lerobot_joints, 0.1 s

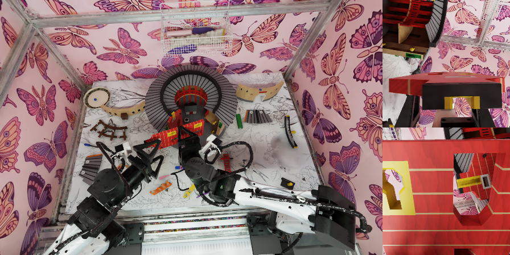R joints 65 85 53 20 44 105, 290 31 264, 92 33 -19, -22 4 -98, 80. L joints -38 41 32 -2 3 -94, 235 106 284, 73 -65 -18, 21 -4 98, 91. Camera 25 7 869, 44 -2 -90, -6 -100 -1
{"right_j1.pos": 64.8, "right_j2.pos": 85.4, "right_j3.pos": 52.6, "right_j4.pos": 19.6, "right_j5.pos": 43.9, "right_j6.pos": 105.3, "right_grip.pos": 87, "left_j1.pos": -37.8, "left_j2.pos": 40.6, "left_j3.pos": 32.3, "left_j4.pos": -2.2, "left_j5.pos": 3.2, "left_j6.pos": -94.5, "left_grip.pos": 99}

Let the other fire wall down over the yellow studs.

{"right_j1.pos": 64.8, "right_j2.pos": 85.3, "right_j3.pos": 52.7, "right_j4.pos": 19.7, "right_j5.pos": 43.9, "right_j6.pos": 105.0, "right_grip.pos": 43, "left_j1.pos": -37.8, "left_j2.pos": 40.6, "left_j3.pos": 32.3, "left_j4.pos": -2.2, "left_j5.pos": 3.2, "left_j6.pos": -94.5, "left_grip.pos": 100}
